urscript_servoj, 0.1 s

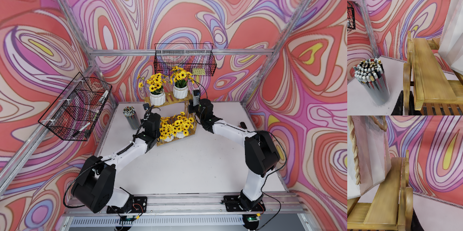R joints 28 111 80 22 10 1, 536 -53 239, 94 31 -17, 32 -95 1, 8. L joints -28 88 53 19 -47 -11, 435 216 233, 92 34 -18, 34 -94 0, 5. Camera -50 64 794, 64 -1 -77, -1 -100 0
servoj([0.4846, 1.9438, 1.3891, 0.3828, 0.1673, 0.0129]) # right
rq_move(234) # right
servoj([-0.4904, 1.5272, 0.9192, 0.3399, -0.8141, -0.1946]) # left
rq_move(241) # left

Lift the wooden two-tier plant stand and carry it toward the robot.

servoj([0.4798, 1.9478, 1.3902, 0.3567, 0.1623, 0.0167]) # right
rq_move(255) # right
servoj([-0.4780, 1.5300, 0.9232, 0.3445, -0.7768, -0.1734]) # left
rq_move(255) # left
